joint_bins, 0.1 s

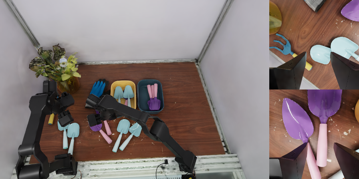R joints 60 134 123 -68 -3 39, 241 132 81, 4 19 -98, 37 -92 -16, 41. L joints 6 74 68 -66 0 64, 268 338 175, 30 4 -95, -80 -53 -27, 37. Camera -111 -21 967, 53 -3 -84, -3 -100 1

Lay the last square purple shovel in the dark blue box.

128 128 128 128 129 128 122 128 128 128 128 128 128 111
